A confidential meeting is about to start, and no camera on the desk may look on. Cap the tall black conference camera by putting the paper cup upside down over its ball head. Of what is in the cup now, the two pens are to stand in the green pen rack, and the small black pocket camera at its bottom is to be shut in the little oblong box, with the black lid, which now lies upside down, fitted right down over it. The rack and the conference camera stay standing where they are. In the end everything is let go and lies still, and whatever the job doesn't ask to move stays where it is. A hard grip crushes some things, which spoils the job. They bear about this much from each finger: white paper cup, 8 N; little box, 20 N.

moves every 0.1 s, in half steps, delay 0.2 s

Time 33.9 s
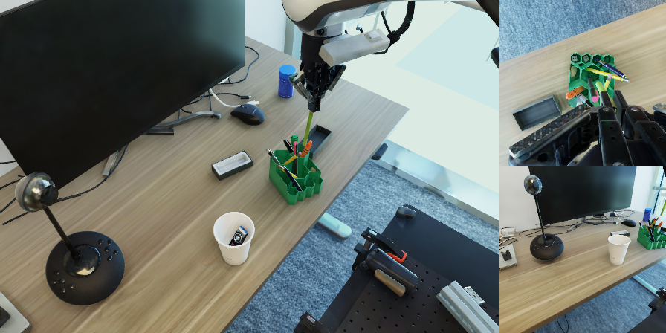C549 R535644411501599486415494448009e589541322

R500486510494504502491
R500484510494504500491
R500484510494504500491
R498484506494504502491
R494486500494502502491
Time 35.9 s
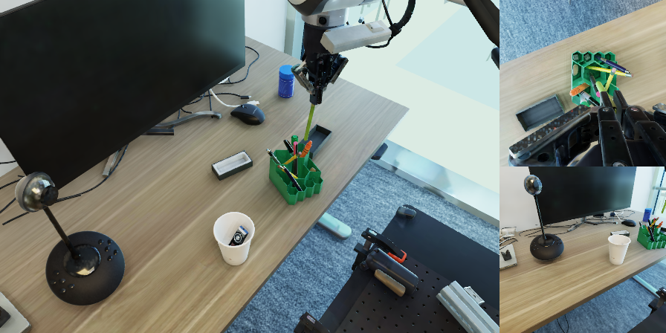C549 R536643415500598482413491451009e587543325

R498528498500504500491
R494558498
R494572498500506498491
R494592500
R494598500
R494582500
R496582498
R496584498
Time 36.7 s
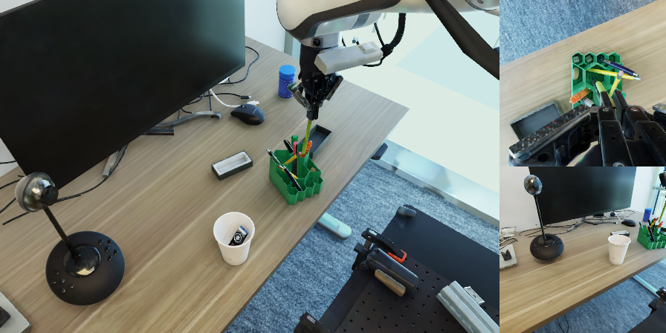C549 R535656415501598481412492453009e584546328

R496568498
R498570498
R498566500
R500556500
R500552500
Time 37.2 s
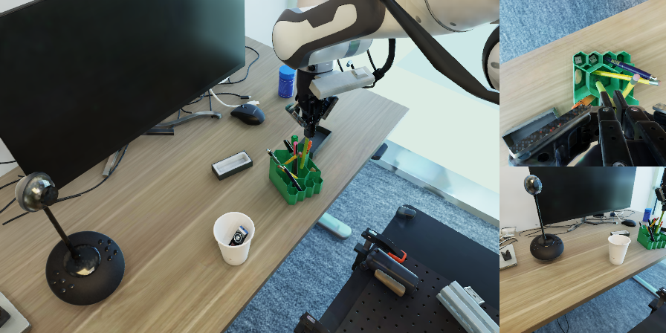C549 R535669415502598481412493454009e580551331

R500546500
R500540500
R500534500
R502528498
R502524498502502506491
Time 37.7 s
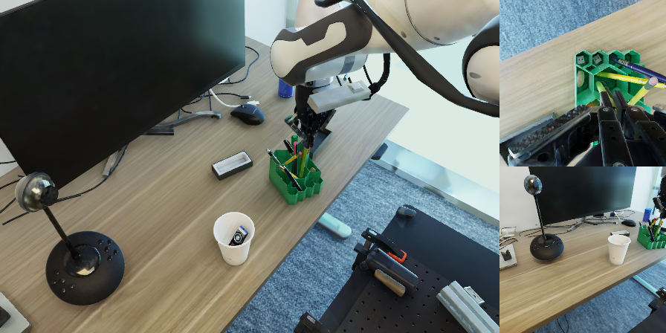C549 R535678416502598482412493453009e578554333

R502524496502502506491
R502524496
R502524494
R500518496
R500512496
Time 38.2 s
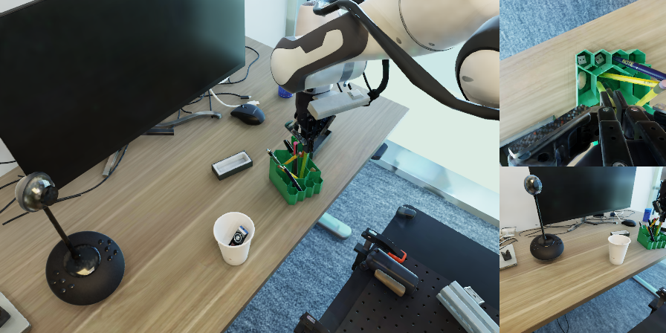C549 R536682416502598482412493454009e577555334

R500508496
R500506496
R500506496
R500506496
R502504496
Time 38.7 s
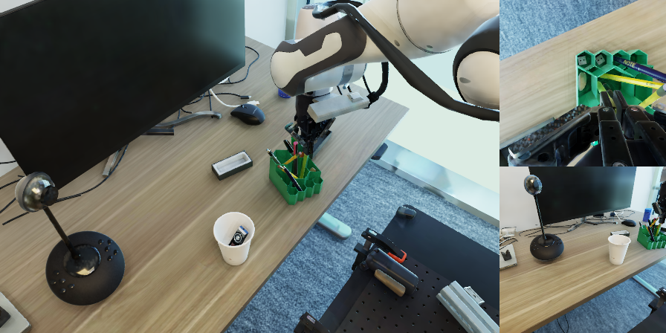C549 R536683415502598482412493454009e577556335

R502500496
R502496496
R500496496
R500496496
R500496496
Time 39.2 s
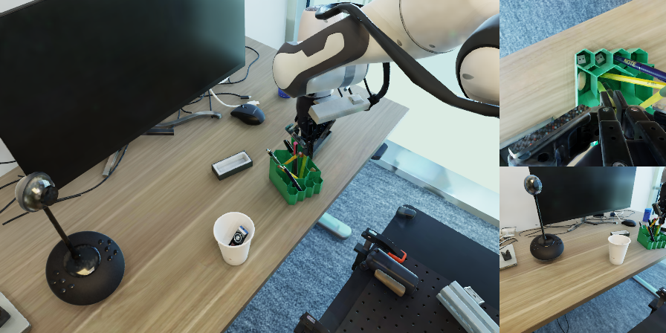C549 R536684416500598482412492454009e578556335

R500496496
R502496496
R502496498
hold
hold
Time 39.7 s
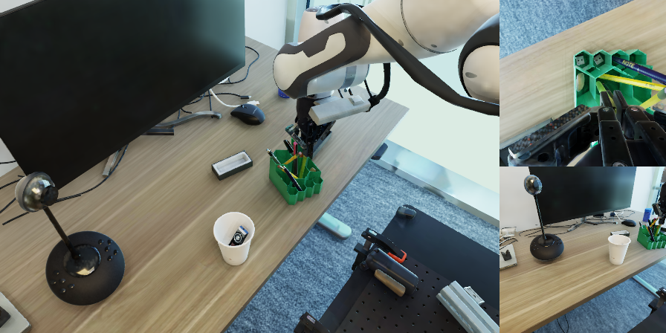C549 R536684415500598483412491454009e578555335

hold
hold
hold
hold
R500502502500500498514
R500502502500500498511
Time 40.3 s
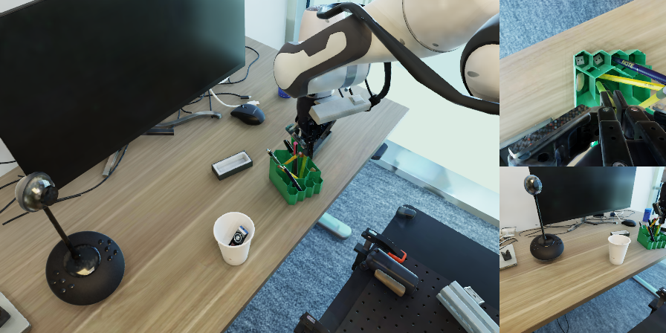C549 R536683415499598483412491454009e578555335

R500502502500500498511
hold
hold
hold
hold
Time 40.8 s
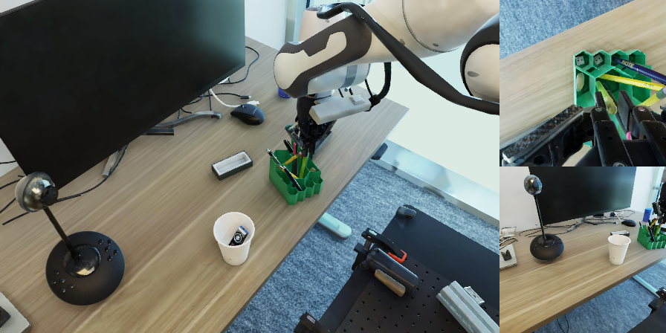C549 R536683415499598483412491454020e578555335

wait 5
R500476500502496500500
R500450502504492498500
R498414500512480497500
R498384496518470497500
R497402488514474499500
R503434480506484502500
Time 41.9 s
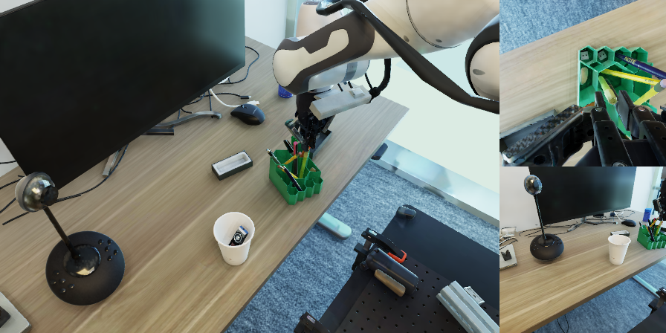C549 R536678417503599487414495449020e579553333

R511470477502490502500
R517494483500494502500
R515502485
R509500488
R504496490
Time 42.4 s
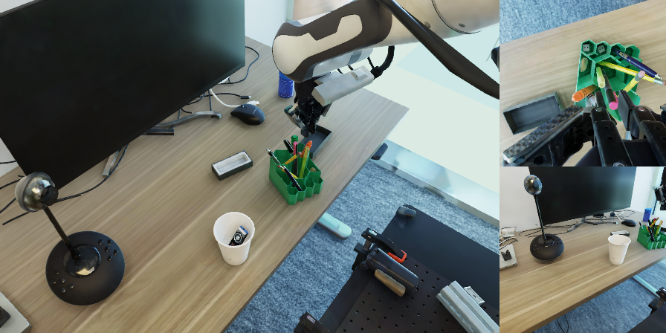C549 R535668417504600491418498442020e581548328

R500492494
R498492496
R498496500
hold
R498502502
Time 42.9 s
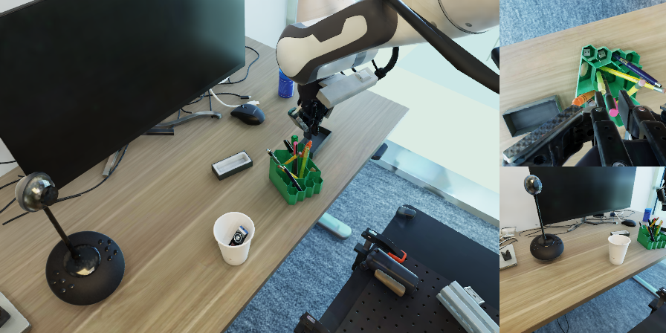C549 R536668415504600492420498441020e582547327

R498504502
R496504502
R496502502
R496502502
R496502502
R496502502
R498502502
R498502502
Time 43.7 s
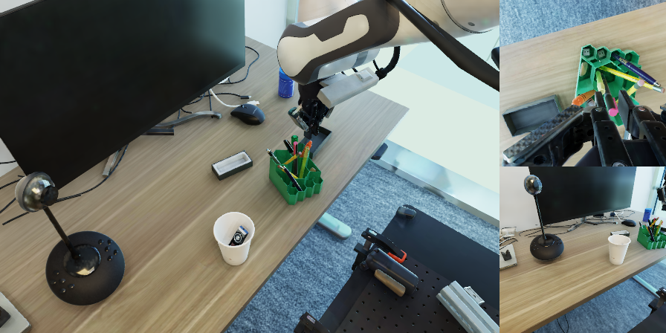C549 R536667415503600492419497441020e583546327

R498502502
R498502504
R498502504
R498502504
R498502504
R490482494502486498540
R481462485504470496540
R468462465502458492540
R462466446497452488540
R457476432493450486540
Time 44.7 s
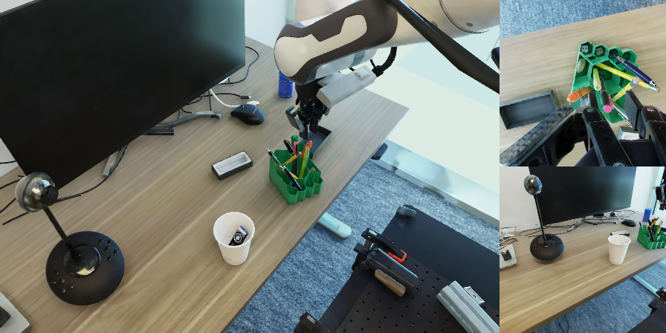C549 R534666415503600493424498435037e582546326

R457482428491448484536
R461486430491448482526
R463488434491448482517
R461490436493448480507
R461492440493448480500
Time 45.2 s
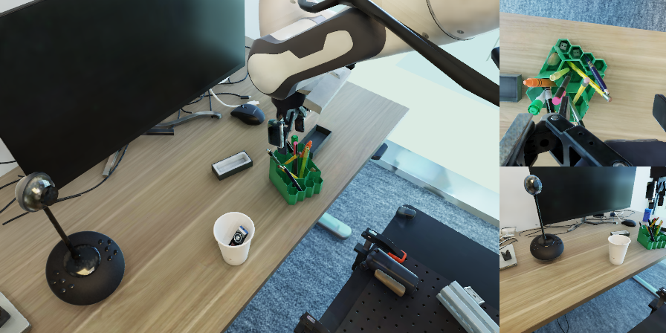C549 R523664403512599492449499414085e579546322

R459494442495448480500
R457496444497448478500
R458498446499448478500
R456498446499448478500
R456498448501450478500
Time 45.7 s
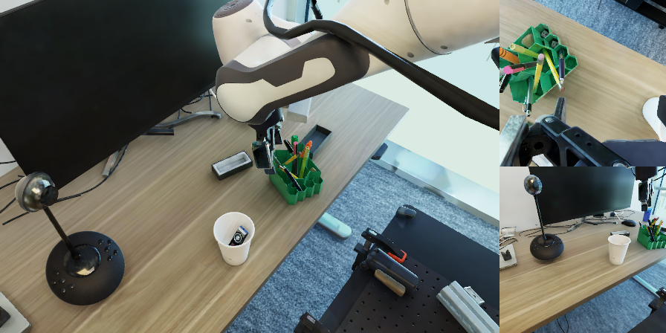C549 R513664390524597494480499402088e575547319

R456496450501450478500
R456494450503448478500
R454494450505448480500
R454494452507448480500
R456494452507450480500
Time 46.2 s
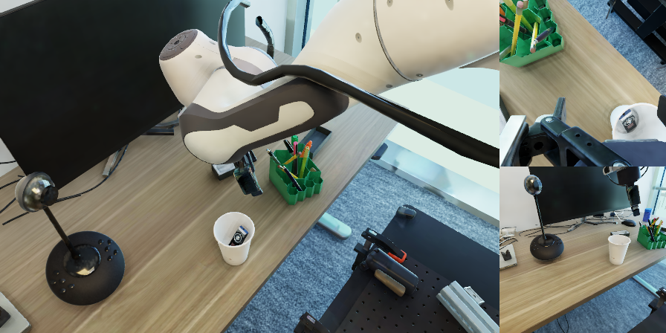C549 R503665377534594504514499401088e569549315

R462496454509450478500
R466498455511450475500
R474504459515452475500
R480506461517454473500
R490510464519454473500
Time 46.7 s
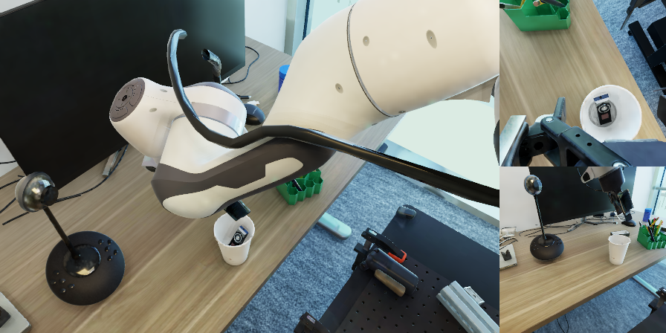C549 R494666366541589520545500411088e563551309

R496512466521456473500
R500514466523456475500
R504514464525456475500
R506512462527456477500
R506512462527456479500
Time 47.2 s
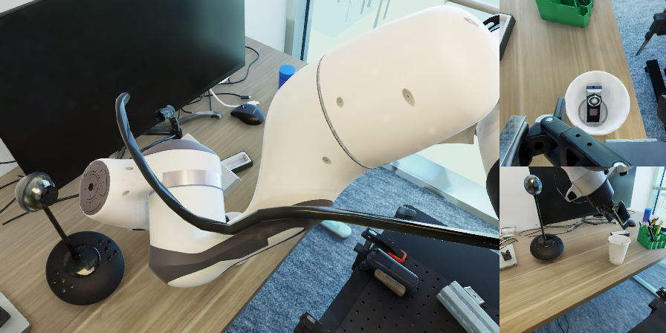C549 R490670358544579542569500428088e558554302

R506512462529458481500
R504512462531458485500
R504512460533458487500
R502512460534458490500
R503520468536458492500
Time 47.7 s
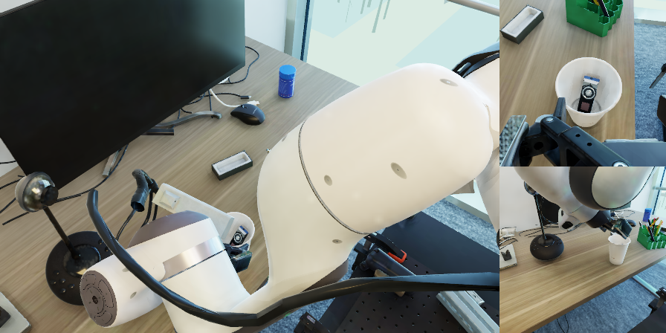C549 R489675349539565565587497451088e555556295

R503530476536460494500
R504548498538464496500
R505560514536468496500
R503552522530476499500
R499548526524482501500
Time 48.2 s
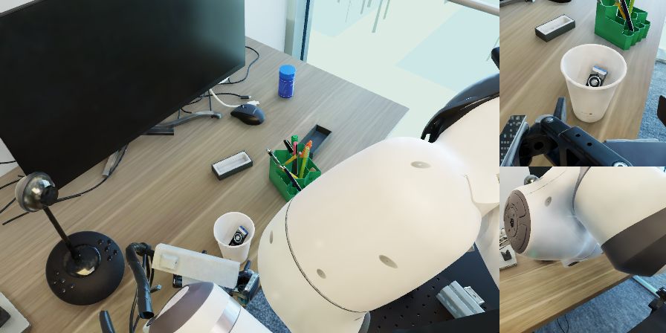C549 R489682344523548585597497475088e552560287

R495536526520486505500
R491528522516488505500
R487522519514488507500
R487514513512492507500
R486512509510492508500
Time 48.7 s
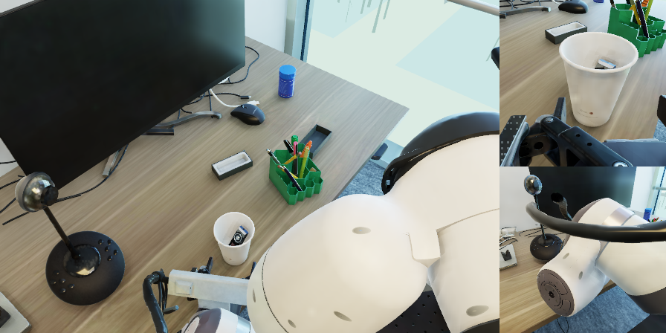C549 R491693348515536592599496485088e546568284

R486510509508492508500
R486510509508492508500
R488508509508494508500
R488510509508494508500
R488510509508494508500
